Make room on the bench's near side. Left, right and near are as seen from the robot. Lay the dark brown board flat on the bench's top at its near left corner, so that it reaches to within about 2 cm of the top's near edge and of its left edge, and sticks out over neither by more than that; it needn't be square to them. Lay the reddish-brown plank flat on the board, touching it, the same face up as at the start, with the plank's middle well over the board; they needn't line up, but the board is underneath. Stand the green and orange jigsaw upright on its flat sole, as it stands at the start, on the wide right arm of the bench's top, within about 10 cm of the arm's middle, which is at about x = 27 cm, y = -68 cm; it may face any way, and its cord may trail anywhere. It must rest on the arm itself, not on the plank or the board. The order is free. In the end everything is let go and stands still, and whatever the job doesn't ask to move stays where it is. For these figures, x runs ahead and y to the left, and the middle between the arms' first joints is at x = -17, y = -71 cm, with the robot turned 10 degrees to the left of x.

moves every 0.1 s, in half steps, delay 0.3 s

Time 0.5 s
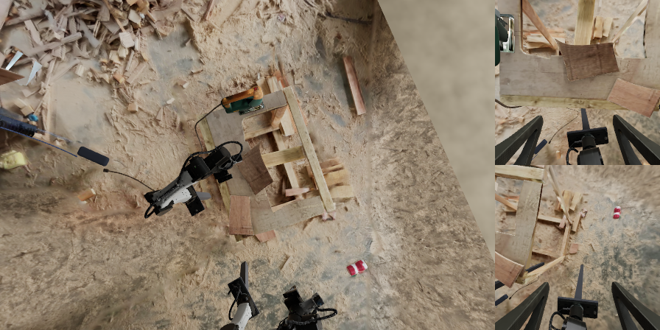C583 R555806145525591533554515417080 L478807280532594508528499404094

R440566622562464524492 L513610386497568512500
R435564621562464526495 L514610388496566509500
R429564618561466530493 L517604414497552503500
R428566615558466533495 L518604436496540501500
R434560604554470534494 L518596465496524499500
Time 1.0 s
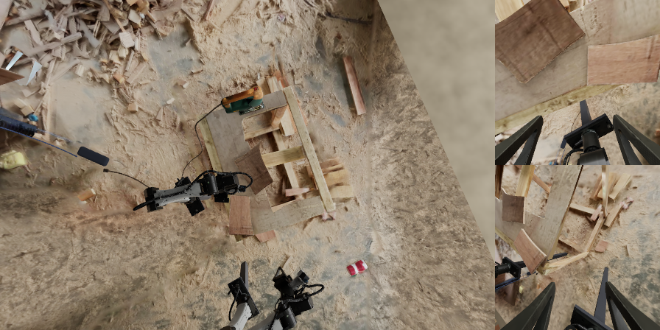C583 R542829164497580559564547439065 L476831255517598493484495401094

R444546596551472530500 L519584480495514495500
R463518576544480522500 L521556488496508491500
R477500558538486514500 L519538488496508491500
R489484539529492508500 L517516489496506491500
R492480527521494507500 L511508488495506495500
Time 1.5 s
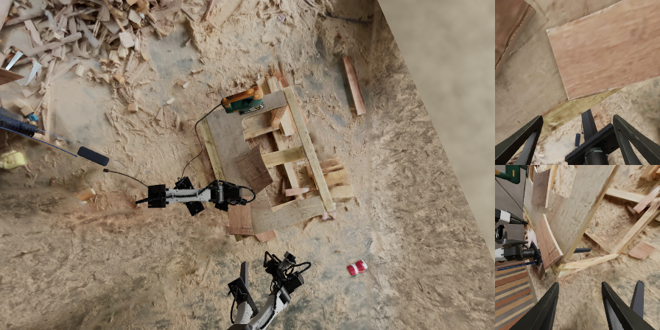C583 R528847180468562572559572464057 L476851248511599490470494405094

R492482517515496507500 L505504489496506499500
R489486512510496508500 L501504488496506499500
R488488508510496508500 L497504487496506501500
R486490507508496508500 L497504487496506501500
R487490505508496510500 L494504489496506501500
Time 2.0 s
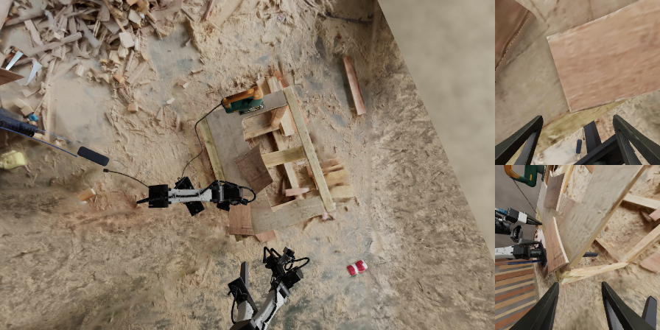C583 R528847184467555577560575472057 L478853248515598490470495405094

R487490505506496510500 L494504489496506501500
R487490505506496510500 L494504489495506503500
R487490505506496510500 L494502489495506503500
R487490505506496510500 L494502489495506503500
R487490505506496510500 L494502489496506501500
R487490505506496510500 L494502489495506503500
R489492504507498508500 L494502489495506503500
R491494502505498507500 L494502489495506503500
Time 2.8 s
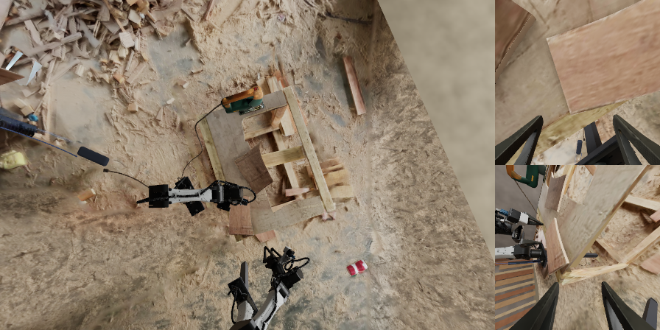C583 R528846185467554577560575473057 L478853248516598490470496405094

R496496501 L494502489495506503500
R496498501 L494502489495506503500
L494502490496506501500
L495502493
L495502495
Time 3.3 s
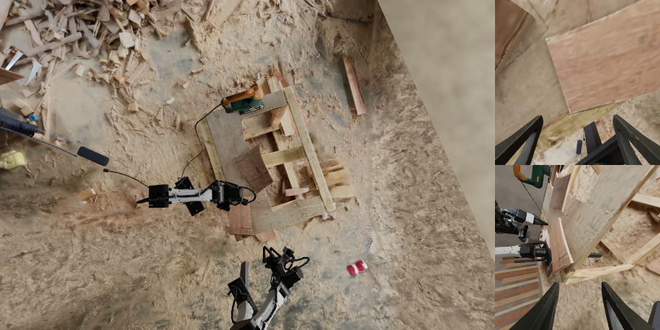C583 R527845185464551578558578476057 L478853248515598490469495405094

L495502497
L495502497
L494502499
L494502499
L494502499
L496506489
L498514479
L499524477
L501532486
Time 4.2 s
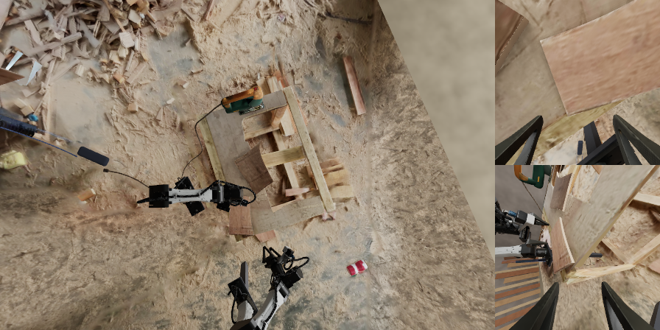C583 R526845185463551578557579476057 L478853247515598488467494406094

L508530492500492498500
L518524492499492496500
L530514486499492494500
L533508481497494493500
L540506478497494495500
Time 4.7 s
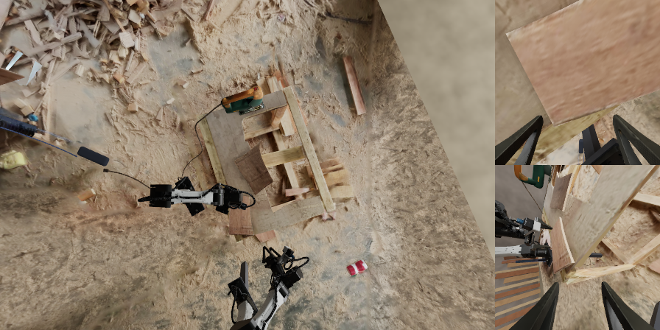C583 R526845185463550578557579476057 L477857243514598487464493407094

L546500475497494495500
L557494472497492495500
L574494463495492495500
L580490462495492493500
L565492473496492491500
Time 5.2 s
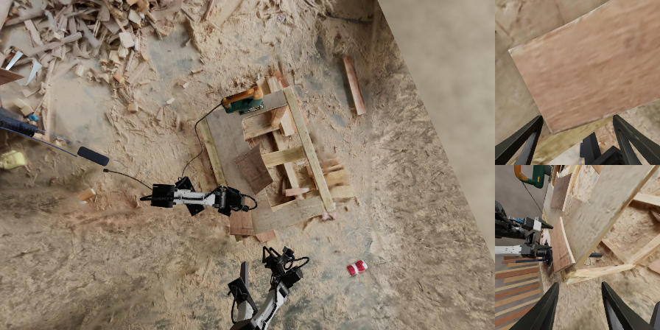C583 R526845185463550578557579476057 L480858241515598488464494407094

L549492482495492493500
L551490483495492493500
L551494483495492493500
L551494481497492493500
L556498479497494493500
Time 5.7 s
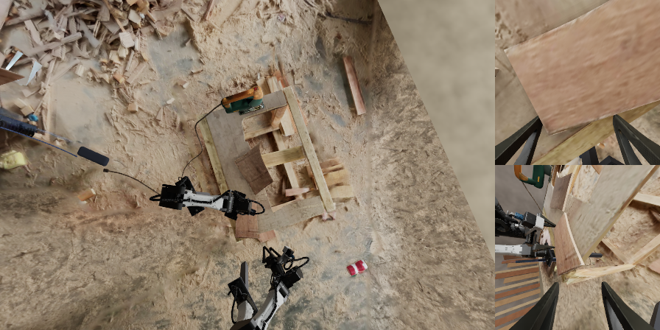C583 R526845185463550578557579476057 L489858236515598488464494407094

L558494480497494493500
L553492483498492491500
L548488486498492491500
L544488487500492492500
L546490488500494492500
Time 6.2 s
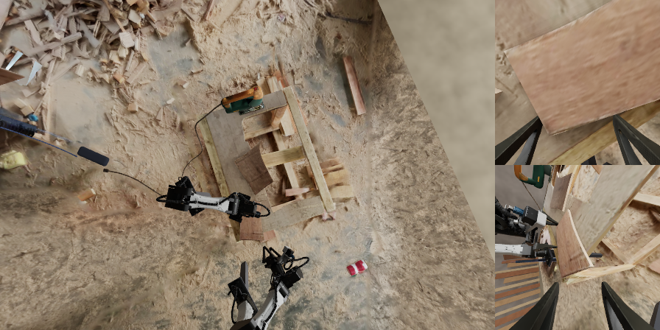C583 R526845185463550578557579476057 L495858233515598487464493407094

L543490489500494492500
L543492491500494492500
L543490491500492492500
L539490492500492492500
L534494495502492492500
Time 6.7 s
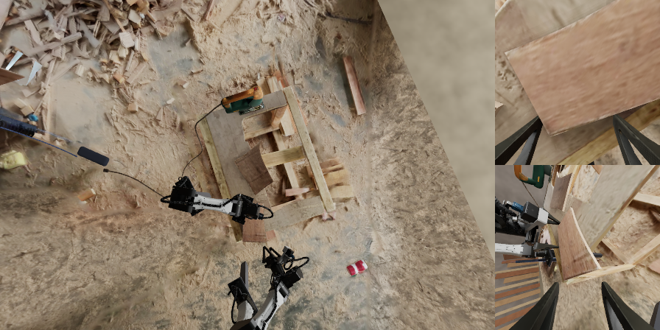C583 R526845185463550578557579476057 L498858231514598486464492407095

L529492498502494492500
L529492498502494492500
L500500500500500500500
hold
hold
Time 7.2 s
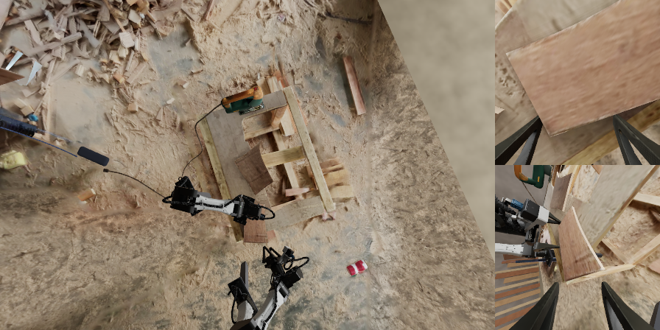C583 R526845185463550578557579476057 L500858230515598486464492407095

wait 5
R500508498502504509500 L495494503
R501518496505506522500 L489488506
R504538491512514548500 L485456513502498500500
R509556488517522571500 L481422522504498499500
R505554495520524576500 L485406566518490494500
R504538509524522569500 L496398610531484488500
R502506537525514542492 L501410656548478488500
R504490556522510521492 L497422684559474491500
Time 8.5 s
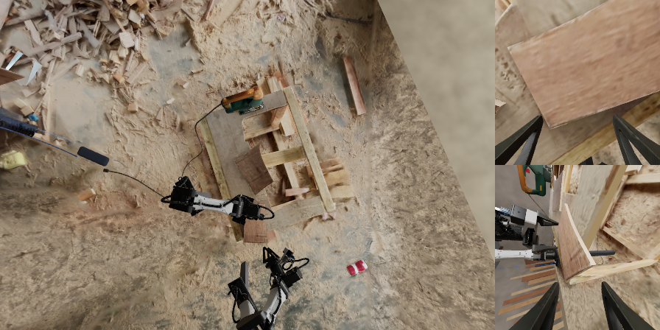C583 R524856182458536583526593473057 L498852230514598486464492407095

R503476572520504504491 L495424691565474492500
R496472581515504495495 L494418695568474490500
R500476576511506494494 L496410696570474489500
R505482569508512492500 L498406696572474489500
R515490552504516493500 L498404694571472493500
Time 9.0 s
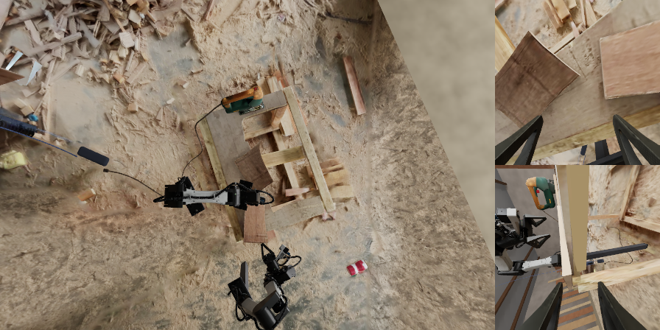C583 R518860190454519587503598480045 L500842260521597515480519404095

R522496542504516493500 L502400697571470495500
R528496529504516493500 L508398698572466499500
R528502522501514494500 L512406699571462505500
R527500518502512492500 L508412696569458513500
R525502518502510492500 L502410697568454517500
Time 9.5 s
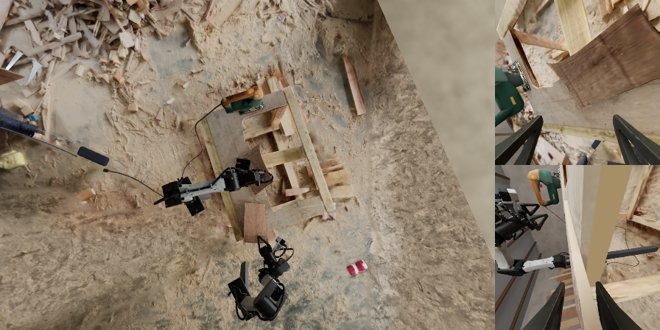C583 R515858197454517587503598482042 L499829294517585550496551414095

R525502516502510492500 L496402696568452517500
R525502516502510492500 L490400694568450519500
R525502516502510492500 L485398691567448521500
R525502516502510492500 L482398686567448523500
R525502516502510492500 L471416668559454521500
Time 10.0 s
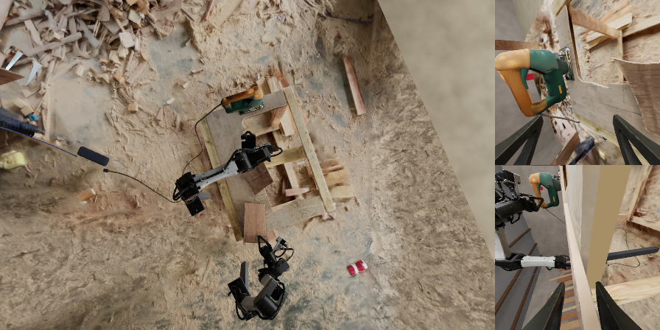C583 R516858198455517587503598482042 L503820329494565576507576435095

R521502515501508494500 L462432647549460519500
R514502509501506496500 L458452607536472514500
R507502504 L462462578527480508500
R504502501 L472464545521486505500
L481468529518488502500
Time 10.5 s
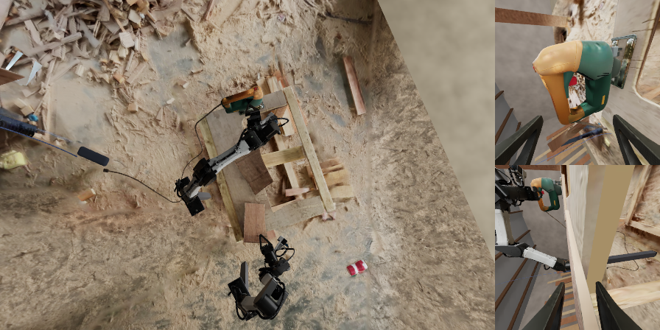C583 R518858199458518589505598482042 L502812357472544585510590457095

L484474519516488501500
L482478517516488501500
L482478517514488501500
L480480516514488501500
L479482514514488503500
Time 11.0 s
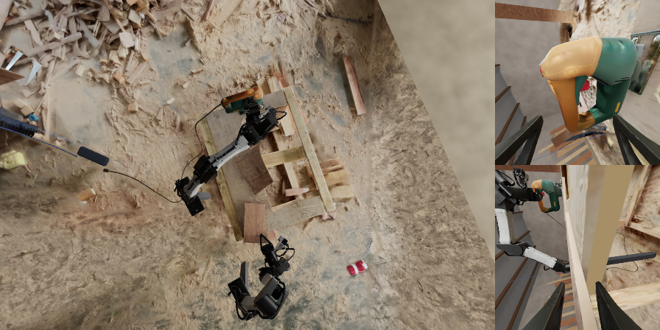C583 R518858199459518589505598482042 L500810363470539587509592462095

L479482514514488503500
L477484513512486503500
L477482513512486503500
L477480513512486503500
L477480511512486503500
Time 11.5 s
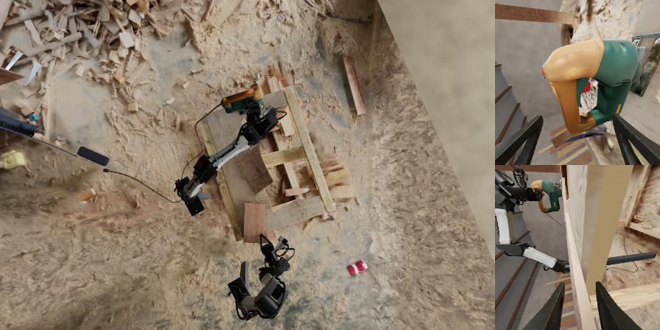C583 R519858200459518589505598482042 L501810364470538587509592462095

L477480513512486503500
L477480513512486503500
L477480513512486503500
L477480513512486503500
L477480513512486503500
L479482512512488501500
L483486511508490500500
L490490506506494499500
L497492503505496497500
L500494502505498497500
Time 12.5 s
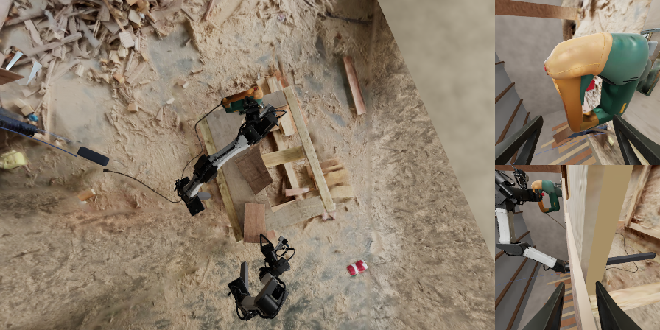C583 R519858200459518589505598482042 L498808365466535587508594466095

L500494502
L500494502
L500494502
R500498500500500500460 L500494502
R500498500500500500460 L500494502
R500496500500500500481 L500494502
R495526493483506511490
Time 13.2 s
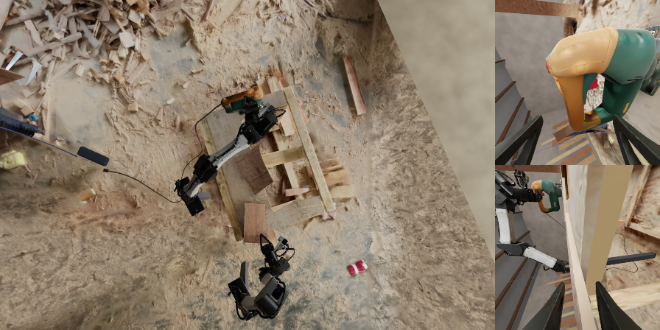C583 R519858200459518589505598482020 L498808365465534587509594466095

R493528492481506512491
R493526492481506512491
R493506494479506512491
R492484498479506512491
R488450508479506510491
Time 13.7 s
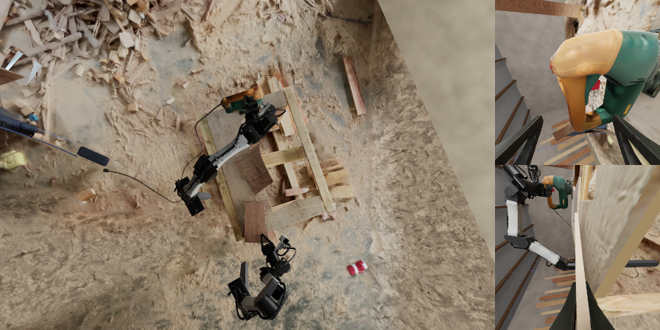C583 R519853201457512589511599492010 L498807366465533588510594468095

R486422515484506507491
R486426544487506505492
R488434571489504506492
R491464615489508506492
R494484640490512506492
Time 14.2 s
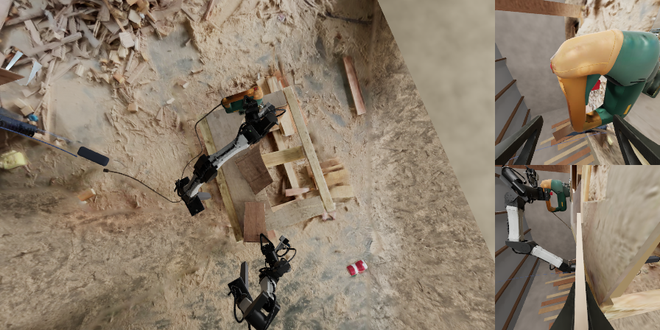C583 R518844203459517590509599485009 L498807366465533588510594468095

R495496661492514507492
R502504666492516507492
R506494667495518503492
R506484669500518500492
R504484669500518500492
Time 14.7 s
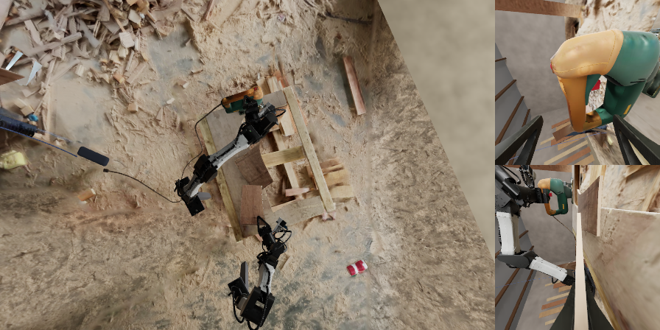C583 R514839228459521589508598481009 L498807366465533588510594468095

R502490668498516500492
R501498652496516501492
R501506635494514501492
R499520596492512500492
R499532569492508500492
